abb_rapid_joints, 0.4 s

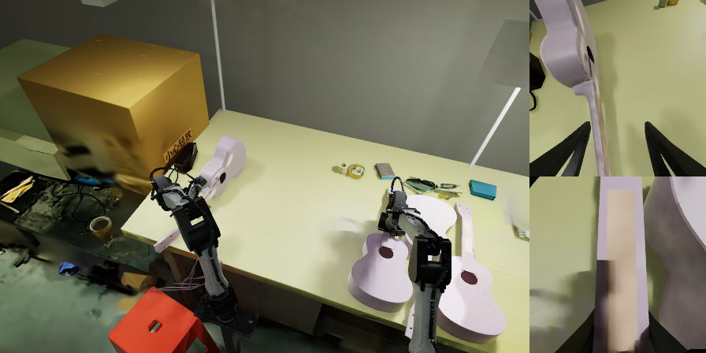R joints 15 136 108 -35 7 15, 548 -172 32, 47 0 -88, -2 -100 -1, 41. L joints 55 104 76 -44 46 70, 321 550 137, 71 -23 -66, -36 -93 -7, 71. Camera -387 12 1136, 66 25 -71, 36 -93 0
T_ROB_R: MoveAbsJ [15.4,135.5,107.7,-35.3,6.9,14.9], vmax, fine, tool0;
T_ROB_R: g_MoveTo 40.6;
T_ROB_L: MoveAbsJ [55.0,103.8,76.4,-44.1,45.7,70.2], vmax, fine, tool0;
T_ROB_L: g_MoveTo 70.6;

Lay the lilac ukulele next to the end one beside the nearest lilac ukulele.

T_ROB_R: MoveAbsJ [15.5,136.2,107.7,-35.0,7.2,14.3], vmax, fine, tool0;
T_ROB_R: g_MoveTo 0.0;
T_ROB_L: MoveAbsJ [58.3,111.4,84.4,-44.7,41.5,59.8], vmax, fine, tool0;
T_ROB_L: g_MoveTo 70.4;
